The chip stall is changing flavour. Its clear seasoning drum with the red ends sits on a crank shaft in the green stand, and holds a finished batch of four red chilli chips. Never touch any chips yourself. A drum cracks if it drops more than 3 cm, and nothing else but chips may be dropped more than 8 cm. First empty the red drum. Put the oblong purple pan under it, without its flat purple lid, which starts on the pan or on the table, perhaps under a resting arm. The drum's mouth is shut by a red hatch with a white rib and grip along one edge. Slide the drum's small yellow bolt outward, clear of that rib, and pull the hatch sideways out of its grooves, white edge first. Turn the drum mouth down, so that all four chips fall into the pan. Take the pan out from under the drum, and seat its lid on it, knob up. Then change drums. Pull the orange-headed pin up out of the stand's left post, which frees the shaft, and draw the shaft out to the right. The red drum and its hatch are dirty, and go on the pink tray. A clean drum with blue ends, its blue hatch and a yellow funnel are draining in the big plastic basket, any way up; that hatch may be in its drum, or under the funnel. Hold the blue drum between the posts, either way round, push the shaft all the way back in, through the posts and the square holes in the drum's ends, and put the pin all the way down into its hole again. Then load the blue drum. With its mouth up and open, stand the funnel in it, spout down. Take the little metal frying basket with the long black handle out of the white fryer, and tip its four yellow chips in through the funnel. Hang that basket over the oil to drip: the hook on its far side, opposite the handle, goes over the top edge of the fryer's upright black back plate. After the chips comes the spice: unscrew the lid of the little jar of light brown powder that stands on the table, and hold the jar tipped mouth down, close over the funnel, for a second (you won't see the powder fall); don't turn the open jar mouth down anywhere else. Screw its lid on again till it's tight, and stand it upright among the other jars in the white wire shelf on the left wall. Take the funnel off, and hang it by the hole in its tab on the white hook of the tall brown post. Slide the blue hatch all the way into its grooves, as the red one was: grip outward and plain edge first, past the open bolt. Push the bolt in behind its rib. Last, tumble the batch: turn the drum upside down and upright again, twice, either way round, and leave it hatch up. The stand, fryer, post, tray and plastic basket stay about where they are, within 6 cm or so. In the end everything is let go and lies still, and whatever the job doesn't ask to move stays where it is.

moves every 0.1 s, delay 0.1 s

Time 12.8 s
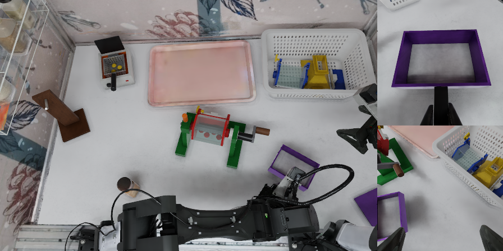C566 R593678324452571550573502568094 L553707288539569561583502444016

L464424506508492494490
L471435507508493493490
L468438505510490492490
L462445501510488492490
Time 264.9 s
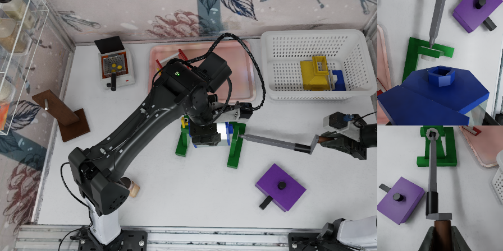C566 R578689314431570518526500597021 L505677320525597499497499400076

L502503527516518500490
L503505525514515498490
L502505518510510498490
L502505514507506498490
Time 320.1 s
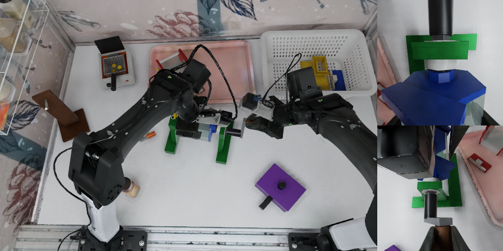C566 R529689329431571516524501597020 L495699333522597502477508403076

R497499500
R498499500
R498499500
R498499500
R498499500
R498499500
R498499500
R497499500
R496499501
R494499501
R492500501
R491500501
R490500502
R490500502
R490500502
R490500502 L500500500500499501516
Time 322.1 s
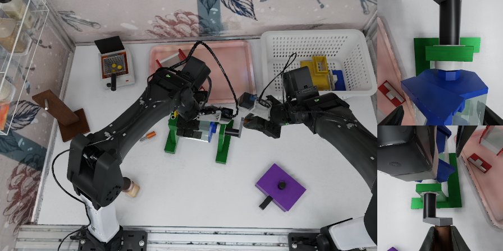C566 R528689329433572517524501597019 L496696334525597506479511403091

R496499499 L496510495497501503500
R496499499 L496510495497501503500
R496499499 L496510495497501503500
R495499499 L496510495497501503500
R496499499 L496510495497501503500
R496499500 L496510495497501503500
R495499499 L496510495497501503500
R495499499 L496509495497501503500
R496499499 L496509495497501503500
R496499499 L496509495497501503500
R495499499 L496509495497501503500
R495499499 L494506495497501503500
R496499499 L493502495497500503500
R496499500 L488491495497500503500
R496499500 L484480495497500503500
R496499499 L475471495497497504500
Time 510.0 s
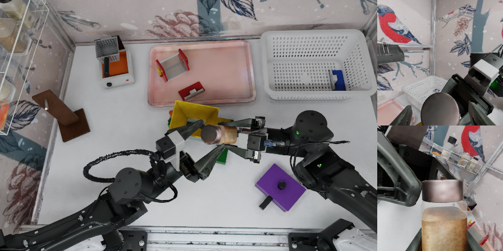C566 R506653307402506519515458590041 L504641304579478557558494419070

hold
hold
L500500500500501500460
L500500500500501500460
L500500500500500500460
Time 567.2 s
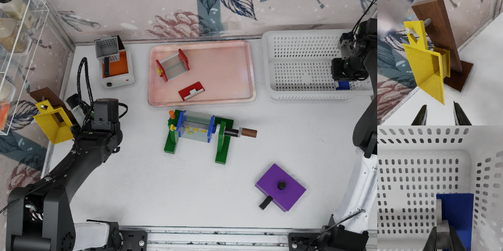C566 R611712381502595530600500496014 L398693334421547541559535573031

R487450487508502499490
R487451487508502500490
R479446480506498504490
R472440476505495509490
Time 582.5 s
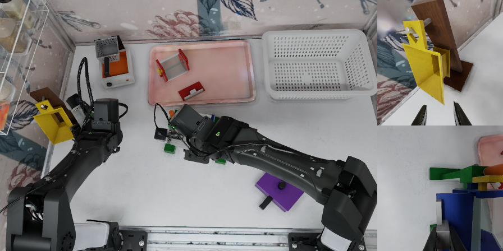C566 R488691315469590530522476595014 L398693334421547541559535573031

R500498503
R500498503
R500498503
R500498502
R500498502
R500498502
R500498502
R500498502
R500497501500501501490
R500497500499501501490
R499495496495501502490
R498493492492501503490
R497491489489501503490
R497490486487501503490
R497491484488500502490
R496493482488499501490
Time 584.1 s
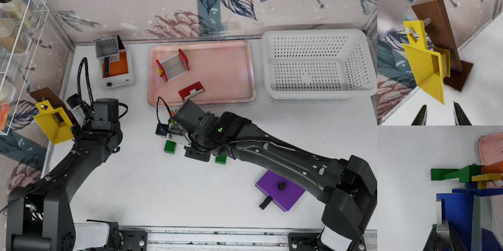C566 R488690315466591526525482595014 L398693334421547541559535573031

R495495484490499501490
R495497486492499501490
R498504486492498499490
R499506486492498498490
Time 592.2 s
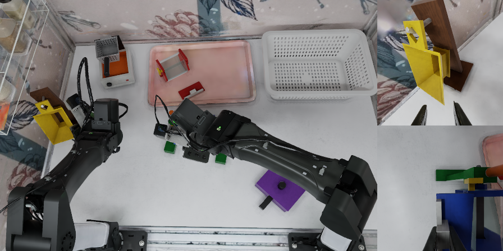C566 R487689313466591523524485596014 L398693334421547541559535573031

R503506498504501499490
R503506498
R503505498
R504505497
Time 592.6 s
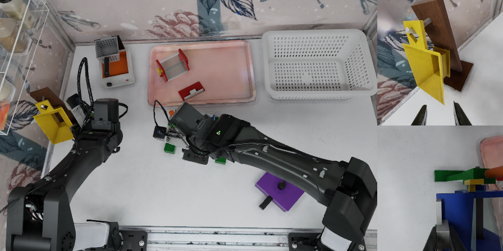C566 R487689313466590526524482595014 L398693334421547541559535573031

R504505497
R503505497
R503505497
R503505497
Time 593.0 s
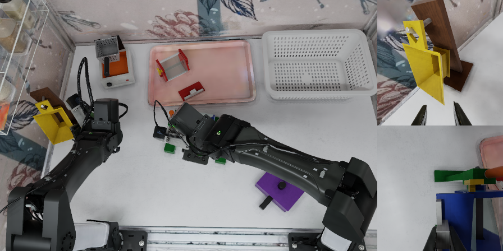C566 R487689313466590526524481595014 L398693334421547541559535573031

R503505497
R503505497
R504504497
R504504498
R504502499
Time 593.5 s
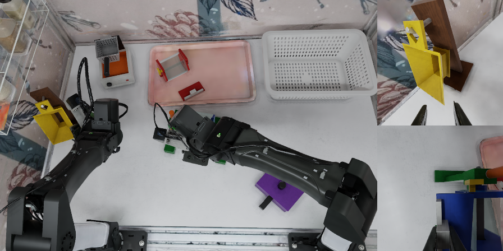C566 R487690313466590527524480595014 L398693334421547541559535573031

R503502499
R503502499
R503502499
R503502499
R503502499
R503502499
R503502499
R503502499
R503501499
R503501499
R503501500
R503501500
R503501500
R503501500
R503501500
R503501499
R502501499
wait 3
R501500501
R502501501501500499490
R502502502503500499490
R502502503505500498490
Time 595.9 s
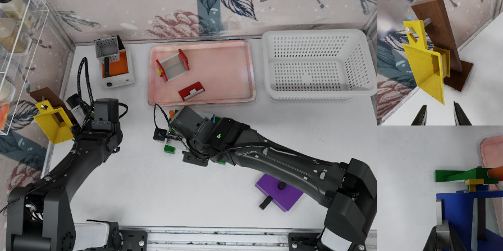C566 R487690313466590527524480595014 L398693334421547541559535573031

R503503506507500497490
R503504508509500497490
R504505509510500497490
R504504510510500497490
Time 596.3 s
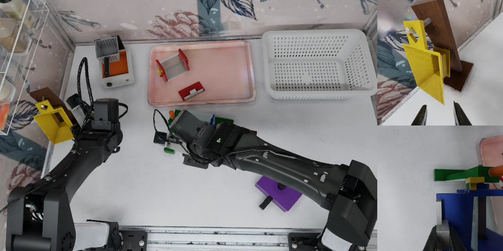C566 R487691312467589530524477594014 L398693334421547541559535573031

R504502512510500497490
R504501512510501497490
R504501512508501497490
R504501512507502497490
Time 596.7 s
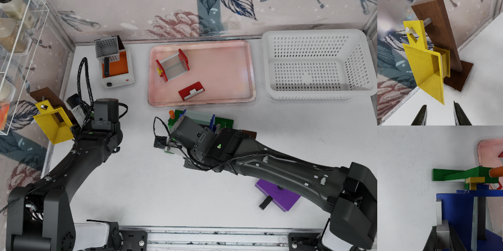C566 R487692312468588535522471593014 L398693334421547541559535573031

R504501512506502497490
R504501512505502497490
R504501512505502498490
R504501511505502498490
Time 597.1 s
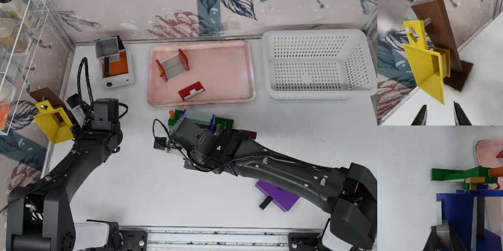C566 R487692312468587536521469593014 L398693334421547541559535573031

R504501511505502498490
R504501511505502498490
R504501511504502498490
R504501511504502498490
R504500511504502498490
R504501511504502498490
R504501511504502498490
R504500511504502498490
R504500511504502498490
R504501510504502498490
R503501509504502498490
R502502505503502498490
R501502501502501499490
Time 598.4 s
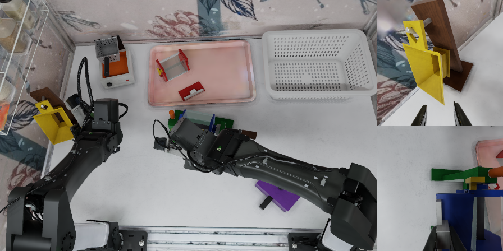C566 R487692312468587537521469593014 L398693334421547541559535573031

R500503497
R499503493500501500490
R498503493500501499490
R497501494501502498490
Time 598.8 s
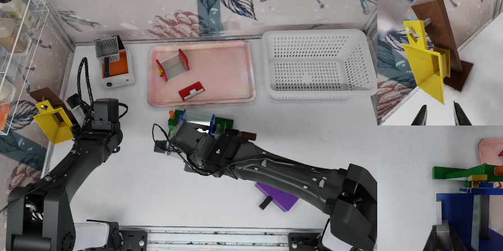C566 R488694310470588537521469593014 L398693334421547541559535573031

R497500496
R493499498502502498490
R490499500503503497490
R488499501504503497490
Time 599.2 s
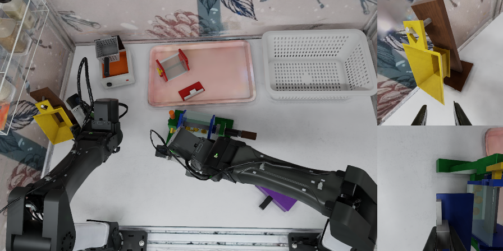C566 R490696307476590536521469593014 L398693334421547541559535573031

R486494503505503498490
R486489507505502500490
R486486511505502502490
R486487511505501504490
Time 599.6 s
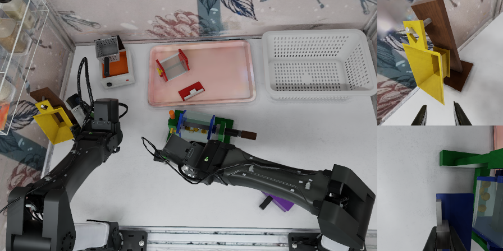C566 R490698306484592536520467592014 L398693334421547541559535573031

R487488510504500504490
R486489509504500505490
R485488509504500505490
R485488509504500506490
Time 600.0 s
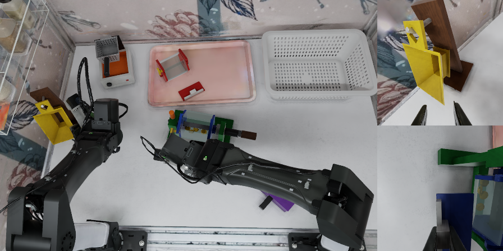C566 R491698306485592537521466592014 L398693334421547541559535573031

R485488510504500506490
R484488509504500506490
R484488509504500506490
R484488509504500506490
R484488510504500506490
R484488509504500506490
R484488509504500506490
R484488509504500506490
R484488509504500506490
R484488509504500506490
R486490508503500505490
R489493506503499504490
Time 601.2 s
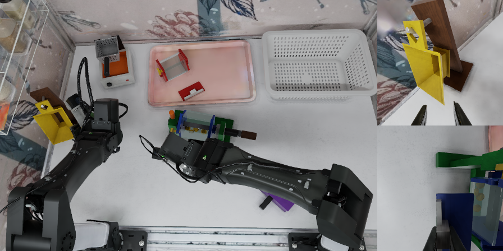C566 R489697308484591538521465591014 L398693334421547541559535573031

R494497504502499502490
R496498502
R497499502
R497499502
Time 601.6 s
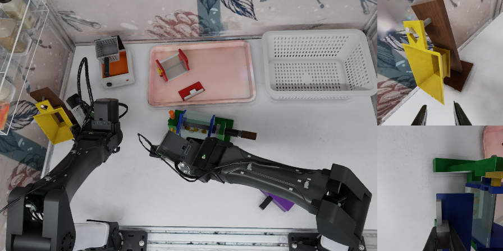C566 R488696308482590540522465591014 L398693334421547541559535573031

R497499502
R497499501
R496499501
R497499501
R497499502
R497499502
R497499502
R496498502
R496498503
R496497504500499502490
R497496505
R497496505
R497496506
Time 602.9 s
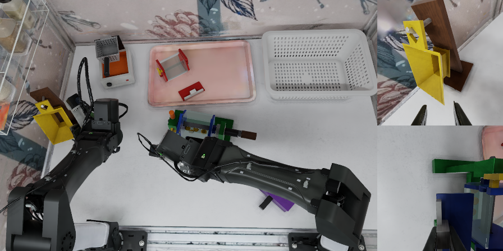C566 R487695309482590540523464591014 L398693334421547541559535573031

R497497504
R497498503
R498499501
R498499500
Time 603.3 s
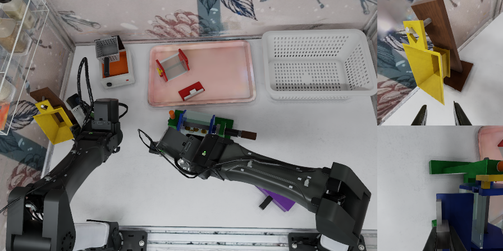C566 R487695311482589541523464590014 L398693334421547541559535573031

R498500500
R497499500
R497500500
R498500500
R498500499
R498500499
R498500499
R498500499
R498500499
R498500500
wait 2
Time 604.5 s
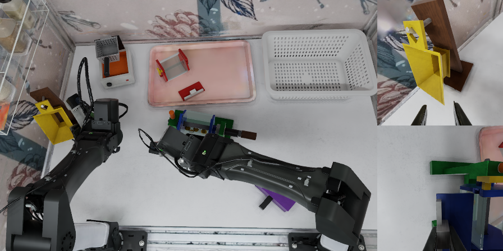C566 R487695311481590540522464591014 L398693334421547541559535573032

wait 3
R499499501
R499498501499500501490
R499497502
R500497503
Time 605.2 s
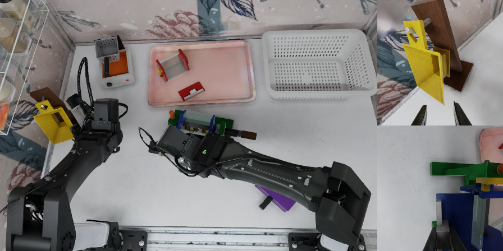C566 R487694311480590539522465591014 L398693334421547541559535573032

R501498504
R503499504
R503500505
R504499506
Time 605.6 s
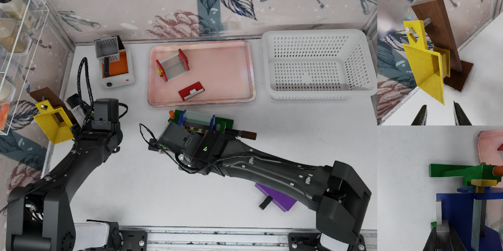C566 R486693312479590539522466591014 L398693334421547541559535573032

R504499508
R504499508
R504499509
R504500508
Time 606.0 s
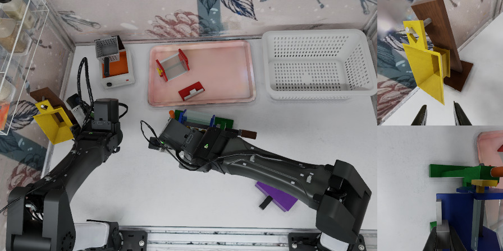C566 R487693313478590538521467592014 L398693334421547541559535573032

R504501508
R504501507
R504502507
R504502507
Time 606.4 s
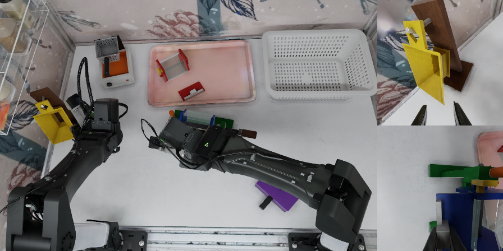C566 R487692313478590537521467592014 L398693334421547541559535573032

R504502507
R504502507
R504502507
R504502507
R503501507
R503501507
R503501506
R503502506
R503502506
R503502506
R503502506
R503502506
R503501506
R503501506
R503502506
R503501505
R503501505501502499490
R503501504500502500490
R503501502499502500490
R503501501498502500490
R503501499497502500490
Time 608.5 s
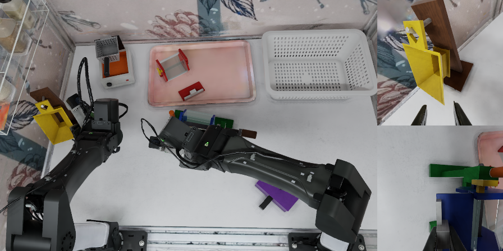C566 R487692313478590537521467592014 L398693334421547541559535573032

R501499495496501500490
R500498492496500500490
R500498491496500501490
R500498490496500501490
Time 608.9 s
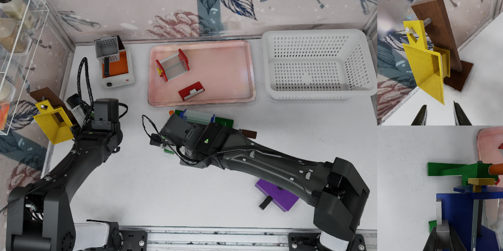C566 R487693314479591536522469592014 L398693334421547541559535573032

R500498490496500501490
R500498490496500501490
R500498490496499500490
R500498490497499500490
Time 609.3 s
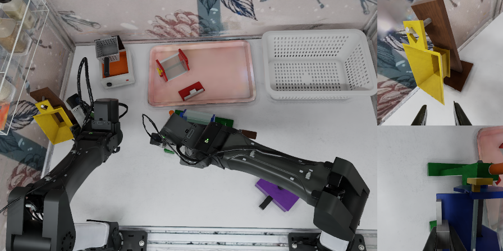C566 R487693314479591535523470592014 L398693334421547541559535573032

R500498490497499500490
R500498490497499500490
R500498490497499500490
R500498490497499500490
R500499490497499500490
R500498490497499500490
R500498490497498500490
R500498490497498500490
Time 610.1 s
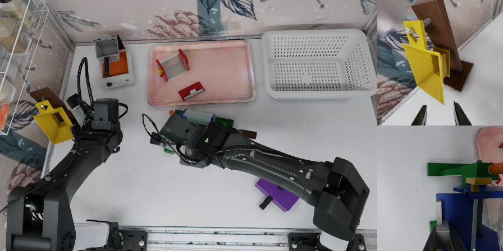C566 R487693314479591535524470592014 L398693334421547541559535573032

R500498491497498500490
R500498491497498500490
R500499490497498500490
R500498491497498500490
R500499491497498500490
R500498491497498500490
R500498491497498500490
R500498491
R500498492498498500490
R501498495499498499490
R501498497
R501498500501498499490
R502497503
R502497505502498499490
R503497508
R503496511
R504495514502498499490
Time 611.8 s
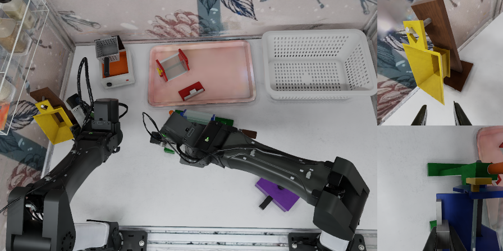C566 R487692314478591534524471593014 L398693334421547541559535573032

R504494516503499499490
R505494519504499499490
R505494522505499498490
R505494524505499498490
